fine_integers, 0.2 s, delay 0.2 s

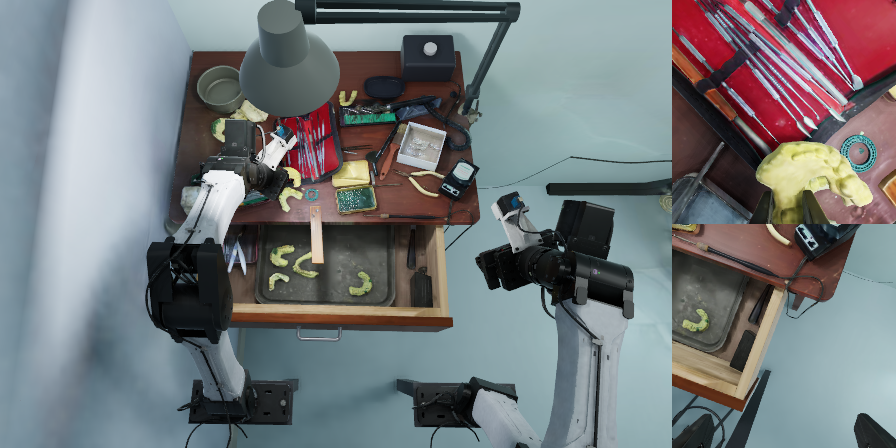R 268 -264 190, 40 14 -91, 35 -94 0, 85. L 482 168 56, 38 -32 -87, -56 -83 6, 19. Camera 72 25 916, 33 2 -94, 1 -100 -1
26825,-26446,19042,-29501,-5265,-6569,8479,48158,16800,5635,27383,-8164,6956,1946

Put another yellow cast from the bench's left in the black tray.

26834,-26442,19038,-29499,-5266,-6567,8538,44837,13264,7430,28837,-3969,7956,0
